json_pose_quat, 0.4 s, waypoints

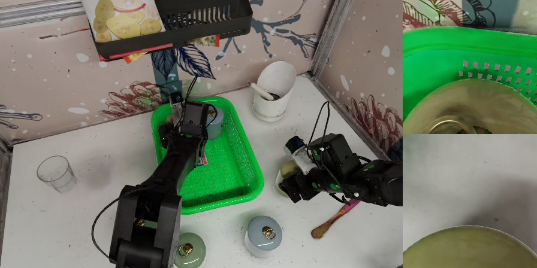R 324 -224 56, 53 13 -84, 24 -97 0, 79. L 601 28 68, 81 2 -59, 2 -100 -1, 86. Camera 68 131 717, 58 -19 -79, -32 -95 0
{"right": {"position": [0.324, -0.224, 0.056], "rotation": [0.032, -0.952, -0.115, -0.282], "gripper": 0.079}, "left": {"position": [0.601, 0.028, 0.068], "rotation": [0.010, -0.892, -0.007, -0.451], "gripper": 0.086}}

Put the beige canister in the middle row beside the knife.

{"right": {"position": [0.326, -0.223, 0.053], "rotation": [0.031, -0.952, -0.115, -0.282], "gripper": 0.063}, "left": {"position": [0.601, 0.025, 0.068], "rotation": [0.002, -0.893, 0.005, -0.450], "gripper": 0.087}}
